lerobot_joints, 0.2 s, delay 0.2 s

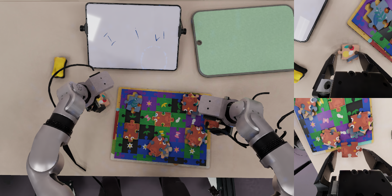R joints -80 -73 79 2 36 37 57, 288 -194 47, 6 29 -96, 96 -28 -2, 67. L joints -80 48 -76 36 -37 41 -55, 359 153 17, 14 -25 -96, -86 -51 1, 56. Camera 151 -1 859, 24 0 -97, -2 -100 -1
{"right_j1.pos": -79.5, "right_j2.pos": -73.2, "right_j3.pos": 78.8, "right_j4.pos": 2.0, "right_j5.pos": 36.3, "right_j6.pos": 36.5, "right_j7.pos": 57.4, "right_grip.pos": 78, "left_j1.pos": -80.3, "left_j2.pos": 48.3, "left_j3.pos": -75.8, "left_j4.pos": 35.9, "left_j5.pos": -36.9, "left_j6.pos": 41.5, "left_j7.pos": -54.8, "left_grip.pos": 65}

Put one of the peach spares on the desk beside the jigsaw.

{"right_j1.pos": -79.5, "right_j2.pos": -73.2, "right_j3.pos": 78.8, "right_j4.pos": 2.0, "right_j5.pos": 36.3, "right_j6.pos": 36.5, "right_j7.pos": 57.4, "right_grip.pos": 71, "left_j1.pos": -80.0, "left_j2.pos": 48.0, "left_j3.pos": -75.8, "left_j4.pos": 36.4, "left_j5.pos": -36.9, "left_j6.pos": 41.0, "left_j7.pos": -54.6, "left_grip.pos": 60}
